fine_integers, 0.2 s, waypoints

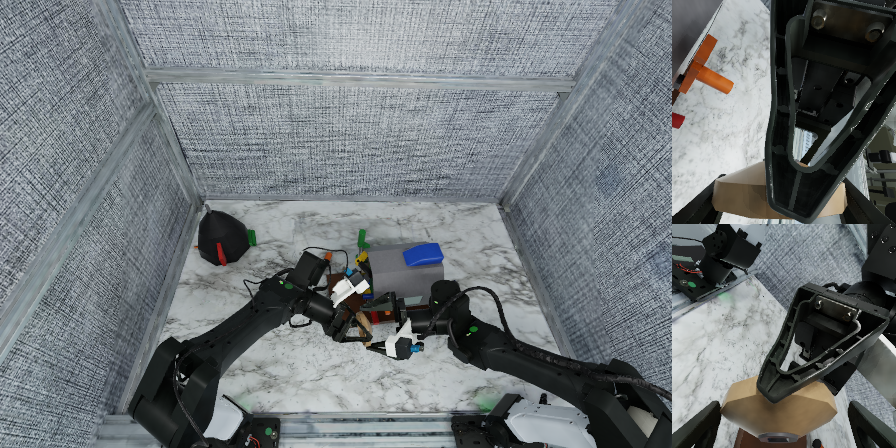R 185 2 186, 0 97 -23, 67 17 72, 91. L 184 17 179, -24 -86 -45, -69 -17 70, 76. Camera -92 98 900, 63 -3 -78, -1 -100 3
18486,207,18621,-7872,-20215,-15972,9108,18437,1716,17894,18236,-9247,2423,7587

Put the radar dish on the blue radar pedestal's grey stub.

18369,-1421,18477,-8063,-20237,-15821,9178,18414,1704,17935,18213,-9230,2406,3459
